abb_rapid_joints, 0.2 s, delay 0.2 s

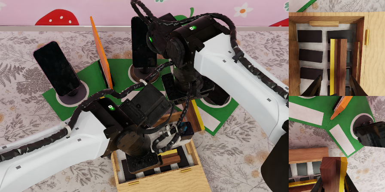R joints 33 125 119 -81 11 18, 383 -94 150, 16 -12 -98, 24 -96 16, 32. L joints -48 105 77 -45 7 28, 255 -6 101, 11 -31 -94, -97 -24 -4, 48. Camera 6 7 759, 53 0 -85, 0 -100 0
T_ROB_R: MoveAbsJ [33.5,124.7,119.4,-80.5,11.5,17.9], vmax, fine, tool0;
T_ROB_R: g_MoveTo 31.8;
T_ROB_L: MoveAbsJ [-48.2,104.7,77.2,-44.9,7.2,28.0], vmax, fine, tool0;
T_ROB_L: g_MoveTo 48.1;

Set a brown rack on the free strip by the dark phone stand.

T_ROB_R: MoveAbsJ [30.3,127.9,118.4,-73.9,13.3,-8.0], vmax, fine, tool0;
T_ROB_R: g_MoveTo 21.0;
T_ROB_L: MoveAbsJ [-48.1,105.1,76.9,-44.5,7.1,28.0], vmax, fine, tool0;
T_ROB_L: g_MoveTo 48.5;
